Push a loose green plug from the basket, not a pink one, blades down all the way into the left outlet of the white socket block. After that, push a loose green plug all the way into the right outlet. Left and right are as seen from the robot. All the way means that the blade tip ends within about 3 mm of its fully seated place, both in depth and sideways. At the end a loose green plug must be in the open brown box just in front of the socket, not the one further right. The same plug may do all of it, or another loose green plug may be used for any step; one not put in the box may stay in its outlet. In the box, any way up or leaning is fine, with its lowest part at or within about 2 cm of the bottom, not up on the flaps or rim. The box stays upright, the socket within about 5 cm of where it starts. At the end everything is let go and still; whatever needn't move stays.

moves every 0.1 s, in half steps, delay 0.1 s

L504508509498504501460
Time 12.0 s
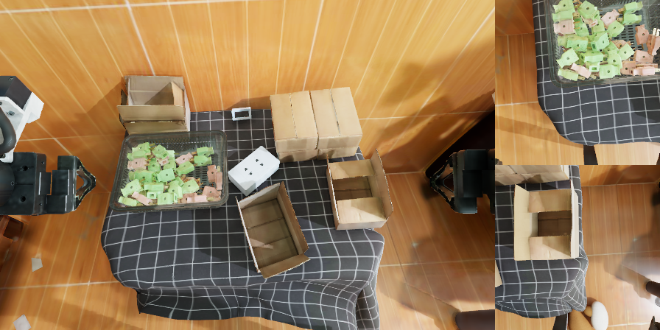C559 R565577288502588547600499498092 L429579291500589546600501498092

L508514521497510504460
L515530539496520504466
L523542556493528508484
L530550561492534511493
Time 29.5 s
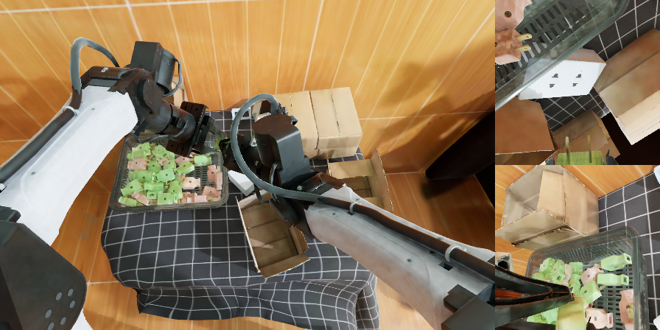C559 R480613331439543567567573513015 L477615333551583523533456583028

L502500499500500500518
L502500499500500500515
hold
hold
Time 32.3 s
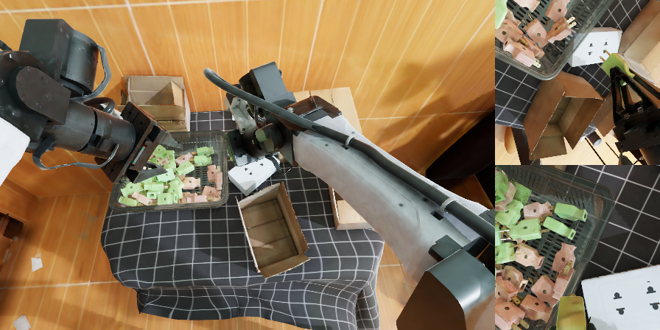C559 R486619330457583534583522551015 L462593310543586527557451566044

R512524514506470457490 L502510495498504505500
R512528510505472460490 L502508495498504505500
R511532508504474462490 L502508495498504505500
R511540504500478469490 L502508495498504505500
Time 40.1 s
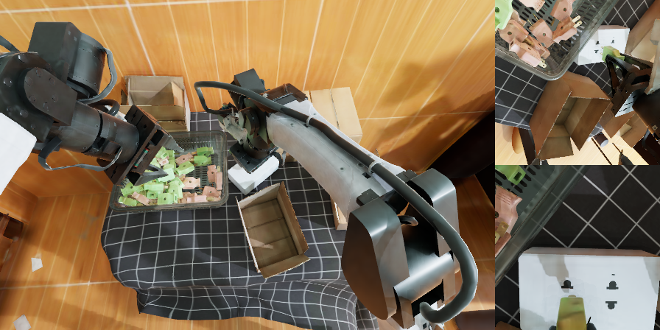C559 R494633334481595523574499567015 L462594309541588525560453565044

R523452529510500506490
R515466522504500504490
R511474517
R507478519503498505490
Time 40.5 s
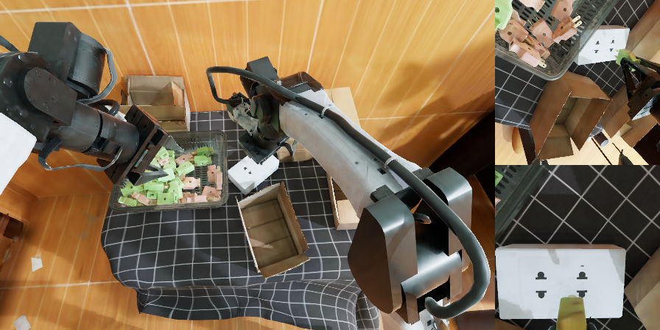C559 R497630337481595525575497567015 L462594309541588525560453565044

R507492514
R504496512500498504490
R500498509497498504490
R497498508
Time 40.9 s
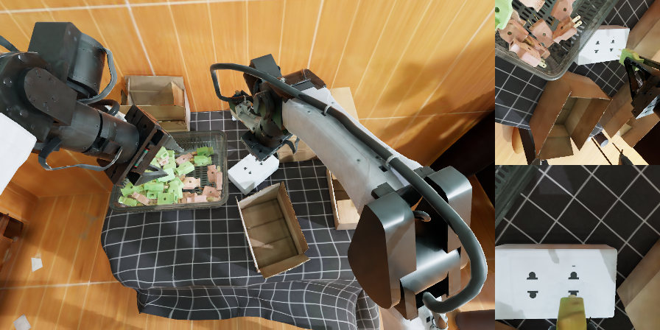C559 R499632337482595524575497567015 L462594309541588525560453565044

R497496508
R497488508
R497484508503500505490
R497486508503500505490
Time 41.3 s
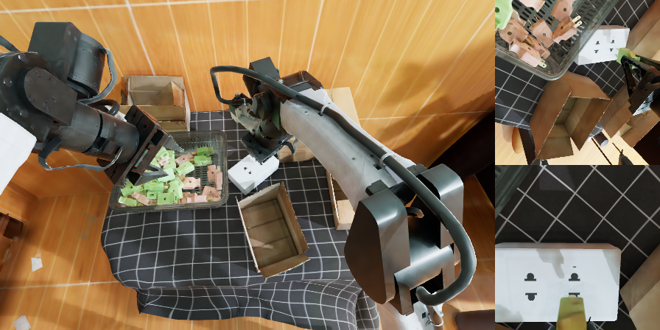C559 R499633337482596523574498567015 L462594309541588525560453565044

R497484508503498505490
R497484508503500505490
R497484508503500505490
R497484508503500505490
R497484508503500505490
R497484508503500505490
R497484508503500505490
R499488507
R500492504
R498496501
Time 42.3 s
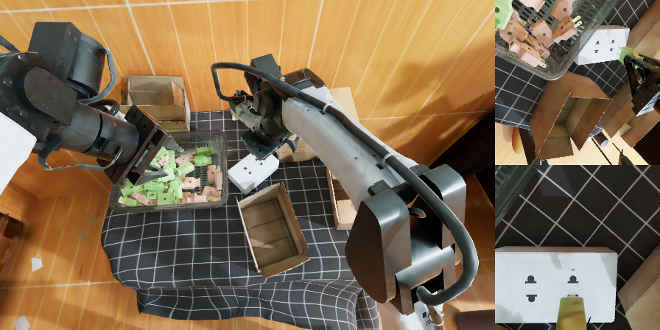C559 R498632338481595523575499567015 L462594309541588525560453565044

R498496501
hold
R498496501
hold
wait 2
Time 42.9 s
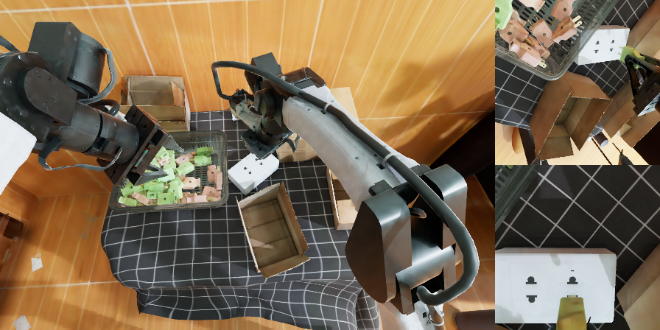C559 R498631339480595524575499567015 L462594309541588525560453565044

hold
R500504500
R501508502
R501520502496500497490
R503530501494500496490
R502540499492500497490
R503542496491500495490
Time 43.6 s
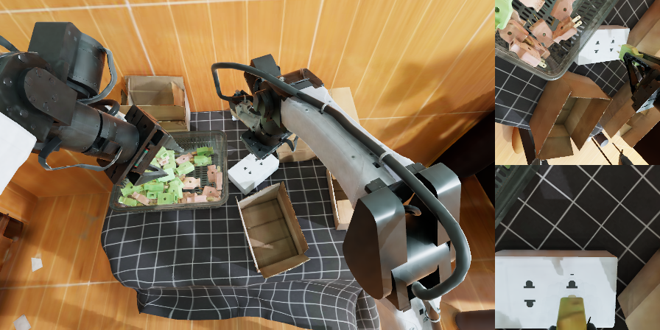C559 R498634339481596522575500567015 L462594309541588525560453565044

R504538496492500497490
R504538496492500497490
R504540494491500495490
R505550493490500494490
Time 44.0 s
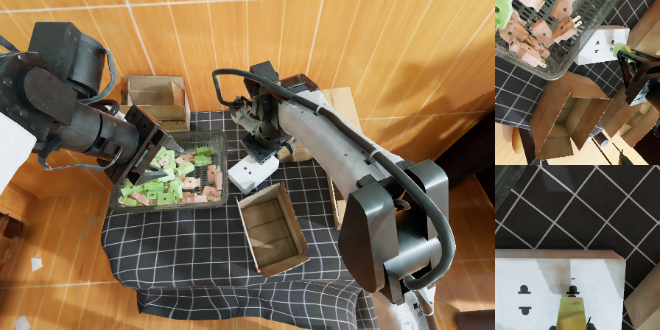C559 R498638339482596519575501567015 L462594309541588525560453565044

R505548491490500494490
R505536493494500496490
R503530496
R502534499
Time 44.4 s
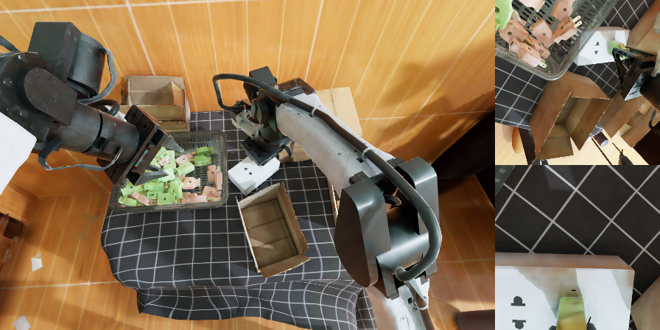C559 R498641339482597518575502567015 L462594309541588525560453565044

R503538501
R502544499496500496490
R504550498494500496490
R504550496493500495490
R504554494491500495490
R505560493490500494490
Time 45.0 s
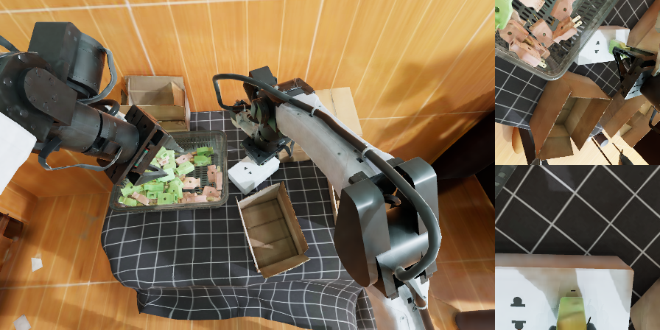C559 R498641339482597518575501567015 L462594309541588525560453565044

R505560493490500494490
R505560493490500494490
R506560490490500494490
R506560490490500494490
R506560490490500494490
R506560490490500494490
R506560490490500494490
R506560490490500494490
R506550490491500495490
R505538493494500496490
R504516496499500498490
R503494496502500499490
R502466499508500503490
R500440500513500505490
R500412491514500506490
R499386480517500507490
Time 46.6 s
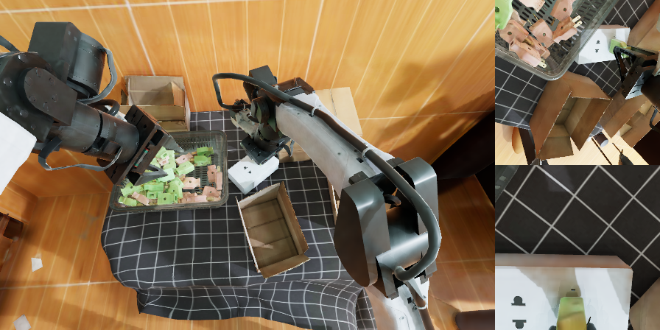C559 R498638340481596520575501567015 L462594309541588525560453565044

R502376454514500506490
R502382432509500505490
R505408415
R499434409500500500490
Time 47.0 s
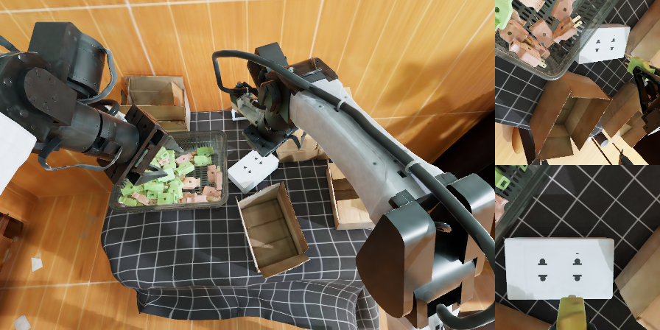C559 R499620333478594526574499567015 L462594309541588525560453565044

R498456414
R501472412496502497490
R507480405
R508482404
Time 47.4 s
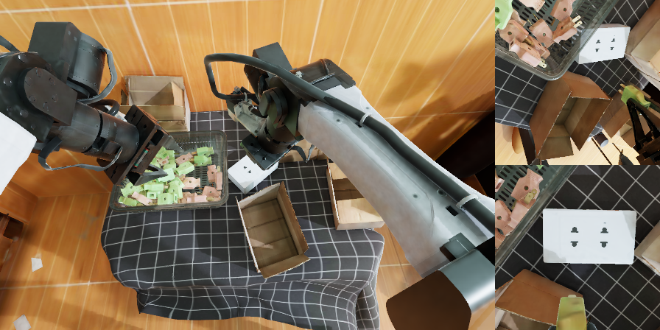C559 R499616318478595522573501568015 L462594309541588525560453565044

R508484407501506497490
R507492410501506497490
R509500420501506497490
R509522433499506494490
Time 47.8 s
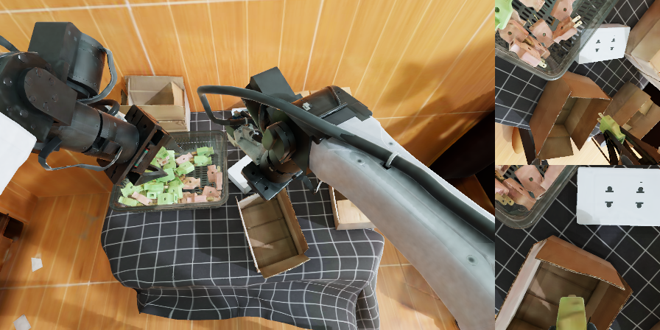C559 R499615305478596520573502568015 L462594309541588525560453565044

R511540441498506492490
R511564454495506489490
R510578466492504488490
R511556481495504489490
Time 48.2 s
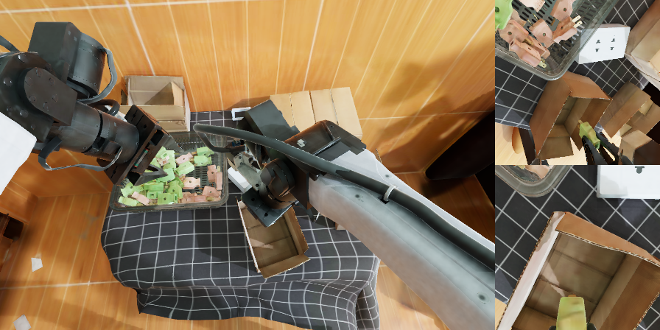C559 R500624298481597517574503568015 L462594309541588525560453565044

R510564484494504487490
R509580487493504486490
R509588482491502487490
R511582481491502487490
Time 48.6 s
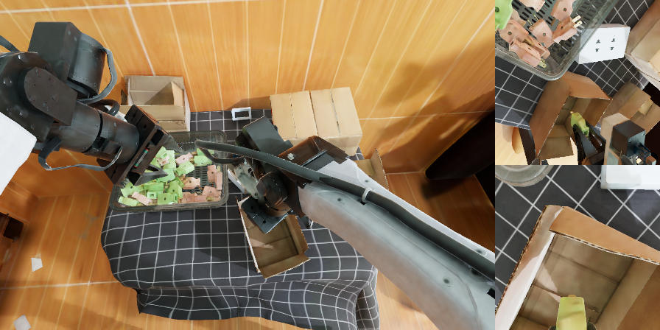C559 R500633298484598514574502567015 L462594309541588525560453565044

R510562484496502491490
R509550487498502492490
R511540486498502492490
R511532486498502492490
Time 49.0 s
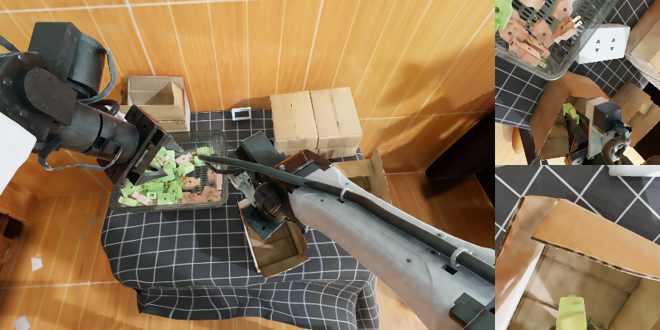C559 R500639297485598513574502567015 L462594309541588525560453565044

R511526486498502492490
R509522487499502494490
R509520487499502494525
R509520487498502492525
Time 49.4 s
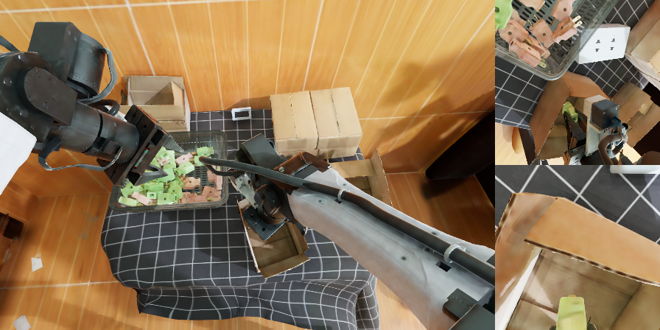C559 R500640297485598513574502567029 L462594309541588525560453565044

R509520487498502492518
R509520487499502494500
R509518487499502494500
R508518485499502494500
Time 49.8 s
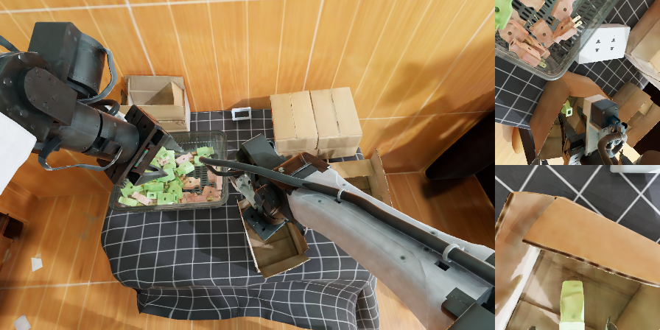C559 R500640297486598512574502567038 L462594309541588525560453565044

R508506485499502494500
R510492484502502495500
R510464484504502498500
R511436486507502501500
R505404493514502506500
R499382503521502512500
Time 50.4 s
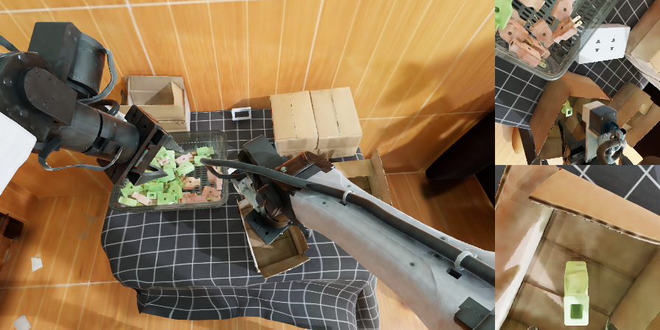C559 R502633295486598512574502567038 L462594309541588525560453565044

R500386504521502512500
R503400501518502509500
R502430499512502505500
R503450496511502504500
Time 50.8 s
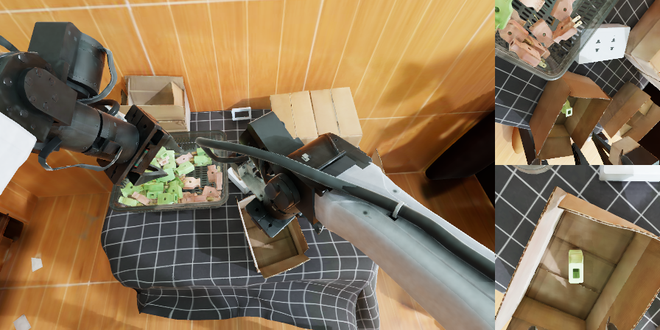C559 R501620295482597518574501567038 L462594309541588525560453565044

R503468496508502503500
R503474496508502503500
R501478497507502501500
R501478497505502502500
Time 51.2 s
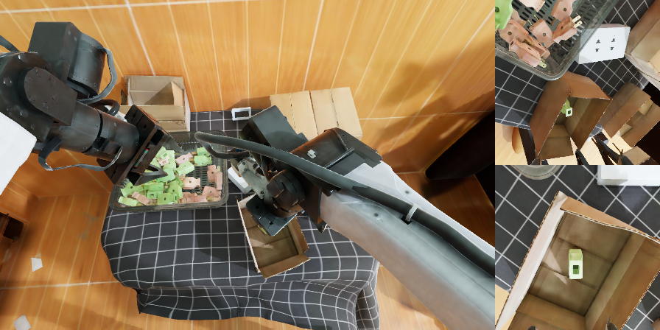C559 R502619295482597518574501567038 L462594309541588525560453565044

R504478498505502502500
R504480498507502501500
R503482496505502502500
R503482496505502502500
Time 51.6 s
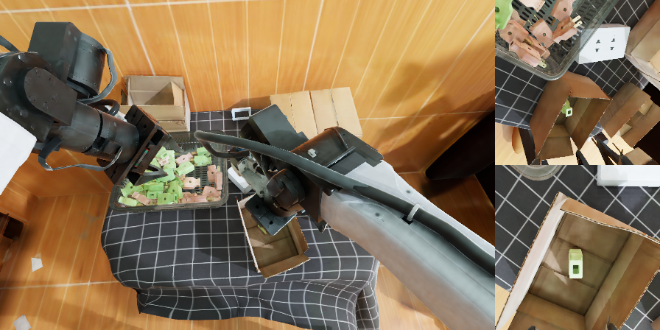C559 R501618295482597518574501567038 L462594309541588525560453565044

R503482496505502502500
R503482496505502502500
R503482496505502502500
R503484496505502502500
R501490497
hold
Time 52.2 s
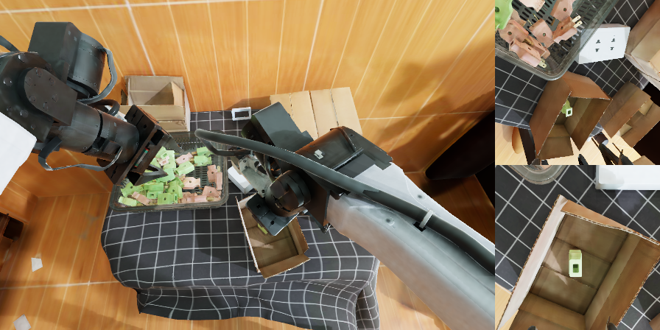C559 R502616295480596521574501567038 L462594309541588525560453565044

R502504499
R503504501
R504504500
R503504501
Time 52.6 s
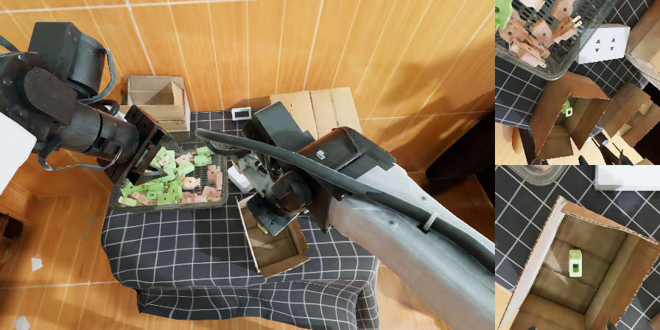C559 R502616295480596521574501567038 L462594309541588525560453565044

R502504499
R502504499
R502504499
R502504499
